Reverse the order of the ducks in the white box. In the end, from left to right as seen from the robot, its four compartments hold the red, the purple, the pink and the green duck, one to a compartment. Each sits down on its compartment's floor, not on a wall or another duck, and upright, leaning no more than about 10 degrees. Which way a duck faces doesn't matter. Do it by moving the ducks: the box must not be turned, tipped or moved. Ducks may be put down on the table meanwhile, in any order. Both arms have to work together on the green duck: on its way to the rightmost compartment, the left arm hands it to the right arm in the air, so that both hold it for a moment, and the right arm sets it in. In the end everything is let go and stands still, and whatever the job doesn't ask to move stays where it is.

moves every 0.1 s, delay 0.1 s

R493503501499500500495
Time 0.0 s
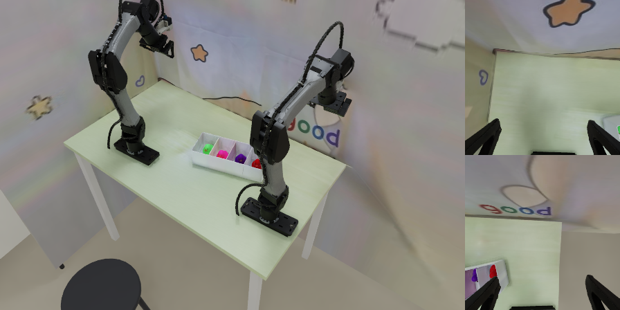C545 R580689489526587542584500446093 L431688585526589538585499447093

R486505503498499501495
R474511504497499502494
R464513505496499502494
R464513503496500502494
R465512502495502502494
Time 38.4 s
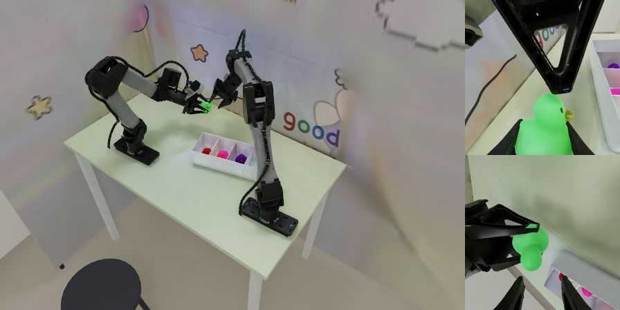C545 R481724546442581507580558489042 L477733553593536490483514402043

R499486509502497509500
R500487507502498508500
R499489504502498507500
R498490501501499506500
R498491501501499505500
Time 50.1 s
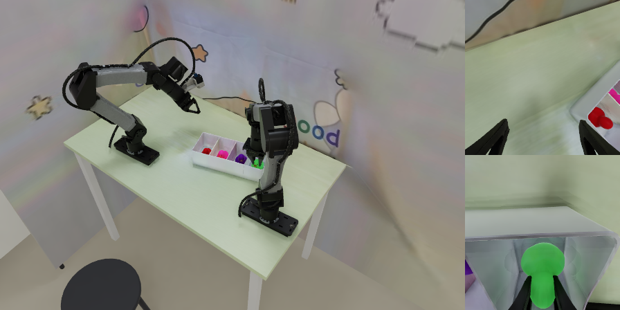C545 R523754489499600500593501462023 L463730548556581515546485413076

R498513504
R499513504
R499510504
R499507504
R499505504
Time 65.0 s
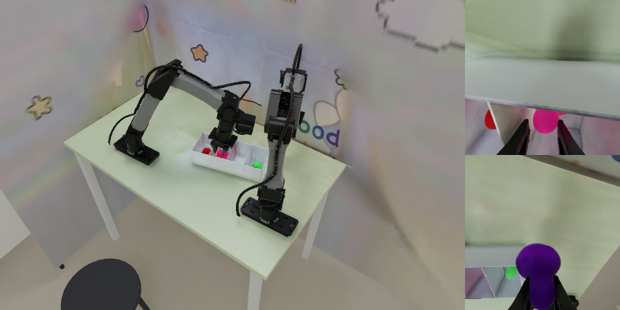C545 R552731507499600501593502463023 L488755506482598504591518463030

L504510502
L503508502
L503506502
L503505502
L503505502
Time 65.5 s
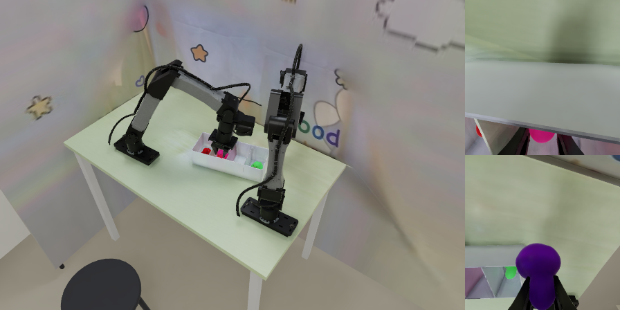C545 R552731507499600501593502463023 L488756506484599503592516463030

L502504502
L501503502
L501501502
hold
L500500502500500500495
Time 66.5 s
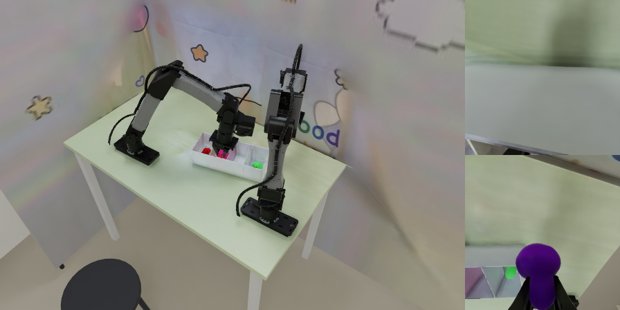C545 R552731507499600501593502463023 L489757506485599503592516463023

L500499500500500500495
L500500500500500500495
L500500500500500500507
hold
hold
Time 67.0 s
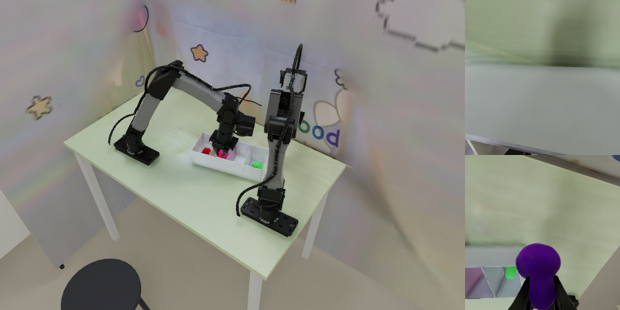C545 R552731507499600501593502463023 L489757506485599503592516463022

hold
L500494499
L500489499
L501476497
L501463495
L502449494500500498500
L500442493500500497500
L497435495499500494500
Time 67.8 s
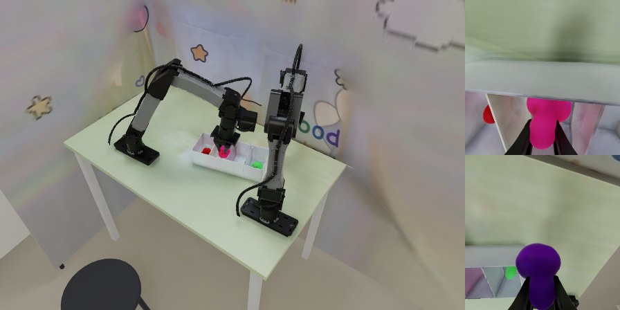C545 R552731507499600501593502463023 L491748506485599503592515463022

L496429495499499492500
L505439491498500490500
L516452487498500490500
L521474484498500492500
L521490483498500496500
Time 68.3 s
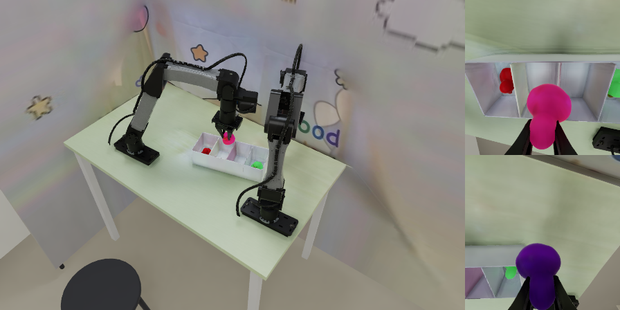C545 R552731507499600501593502463023 L497729504498600501593502463022

L519503484498499499500
L516506486
L514501486498499498500
L511496487498500497500
L509495488498500497500
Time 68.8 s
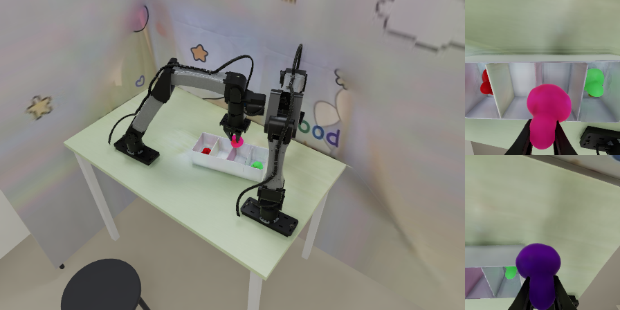C545 R552731507499600501593502463023 L503733501498600501593502463022

L509496488498500497500
L510498488498500498500
L510498488498500498500
L510498488497500498500
L506496489498500498500
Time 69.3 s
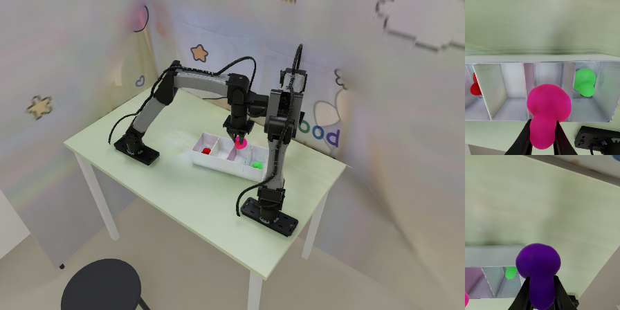C545 R552731507499600501593502463023 L507734500499600501593501463022

L503495490
L502494491
L502494491
L502494491
L502494491
L501495492
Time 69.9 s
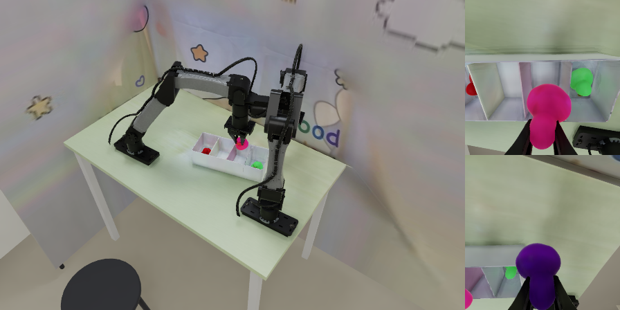C545 R552731507499600501593502463023 L508733498501600500593500463022

L500497495
hold
hold
hold
hold
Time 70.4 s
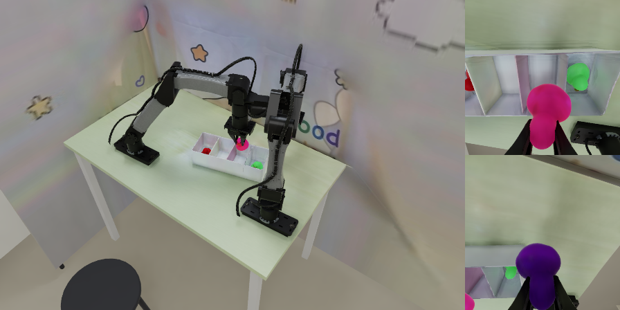C545 R552731507499600501593502463023 L507732497501600499593499463022

hold
L500511500500500504500
L499521500500500508500
L497535500501500512500
L494542500501500514500
L493533500501500511500
L494526501501500506500
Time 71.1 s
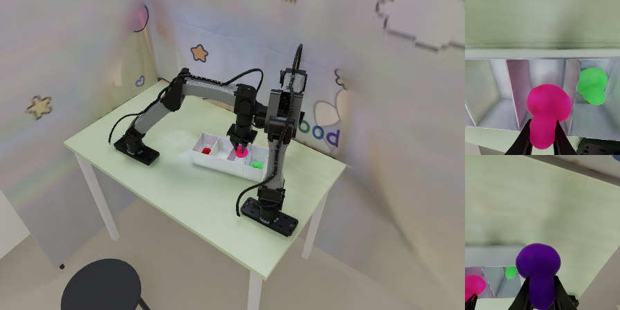C545 R552731507499600501593502463023 L507745496488599500592512463022

L495520502
L495520502
L498514501
L502510501
L503507501499500497500
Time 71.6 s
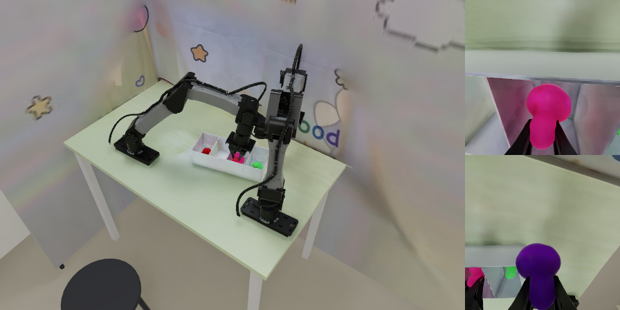C545 R552731507499600501593502463023 L505753497484599501592516463022

L501507501
L500506501
L499506501
L499506501
L499505501
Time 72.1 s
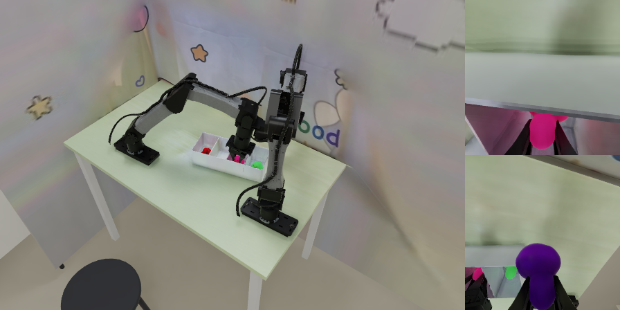C545 R552731507499600501593502463023 L505757497484599501592515463022

L500502501
hold
hold
L500499501
L500499502
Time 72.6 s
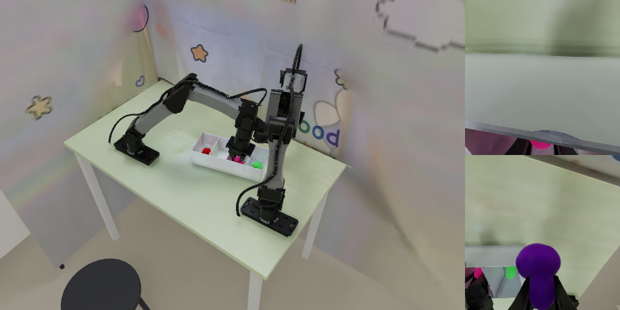C545 R552731507499600501593502463023 L505757497484599501592515463022

hold
L500499501500500499514
L500499500500501499508
hold
L500496501
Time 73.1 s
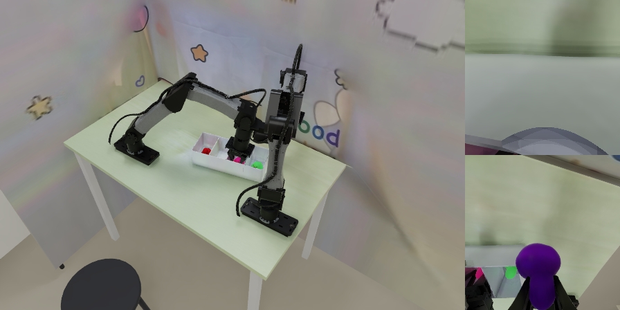C545 R552731507499600501593502463023 L505758497485599500592514463030

L499495501
L499496501
L499496501
L499497501
L499497501
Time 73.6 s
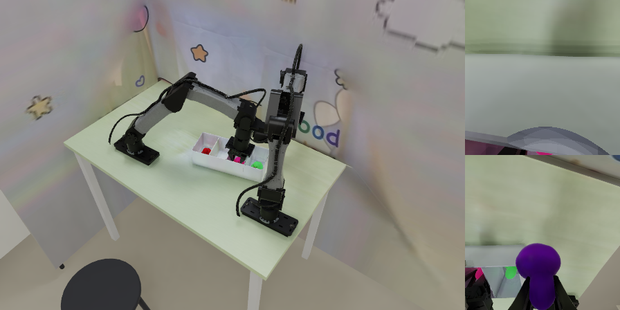C545 R552731507499600501593502463023 L505758497486599500592513463030

L499498501
hold
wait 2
L500494500
L500489500
L502476500
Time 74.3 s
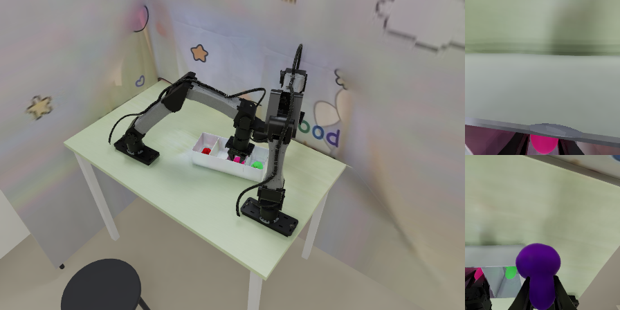C545 R552731507499600501593502463023 L504757497485599500592514463030

L505465500
L505455501500499496500
L501453502500499495500
L497465503500500497500
L491469511499500495507
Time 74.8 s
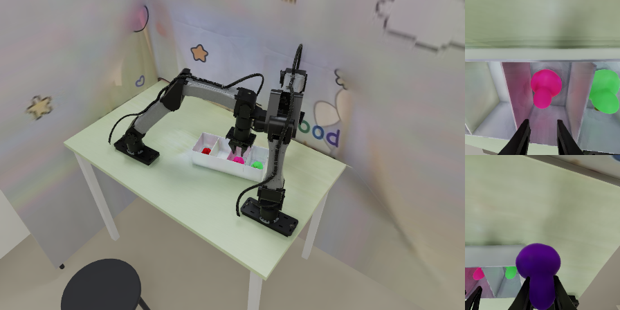C545 R552731507499600501593502463023 L506742497490600499592509463030

L486473519499500493507
L488482518499500495500
L491487524499499494539
L491496527500500495539
L482503532500500498521
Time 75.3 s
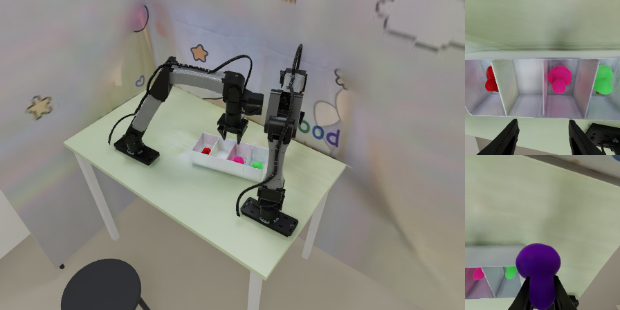C545 R552731507499600501593502463023 L497733504494600498593505463075

L482500535500500497500
L485497536500501495500
L485497536500502495500
R495500500 L484498536500502495500
R490500499 L483499536500502496500
